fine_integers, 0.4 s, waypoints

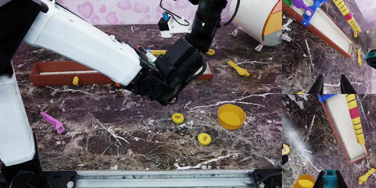R 324 -97 133, 13 10 -99, 91 -41 8, 16. L 258 -38 99, 76 -26 -60, 32 -66 68, 28. Camera -219 45 540, 70 1 -72, 0 -100 -2
32405,-9661,13253,-26181,-16951,-2523,1553,25844,-3805,9875,22637,8105,9370,2781

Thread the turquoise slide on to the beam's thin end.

34822,-10894,12701,-24193,-19437,-1444,886,26507,-7801,9598,21556,9217,9517,2760
